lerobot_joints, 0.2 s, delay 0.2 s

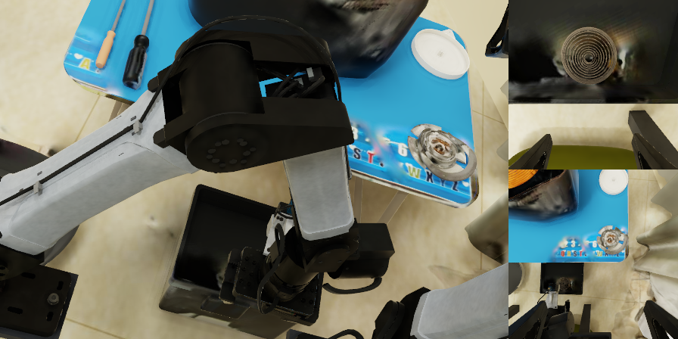R joints -12 77 97 -84 -5 -11, 276 -274 580, 45 0 -89, -1 -100 0, 95. L joints -73 128 66 -27 -4 -71, 116 -109 181, 7 0 -100, -5 -100 0, 79. Camera -297 109 988, 61 -18 -77, 12 -94 31
{"right_j1.pos": -11.9, "right_j2.pos": 77.3, "right_j3.pos": 97.0, "right_j4.pos": -83.8, "right_j5.pos": -5.2, "right_j6.pos": -10.7, "right_grip.pos": 100, "left_j1.pos": -73.0, "left_j2.pos": 127.6, "left_j3.pos": 66.3, "left_j4.pos": -27.2, "left_j5.pos": -3.5, "left_j6.pos": -70.5, "left_grip.pos": 83}

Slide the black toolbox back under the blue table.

{"right_j1.pos": -11.9, "right_j2.pos": 77.3, "right_j3.pos": 97.0, "right_j4.pos": -83.8, "right_j5.pos": -5.2, "right_j6.pos": -10.7, "right_grip.pos": 100, "left_j1.pos": -73.0, "left_j2.pos": 137.7, "left_j3.pos": 66.2, "left_j4.pos": -17.7, "left_j5.pos": -3.5, "left_j6.pos": -70.2, "left_grip.pos": 84}
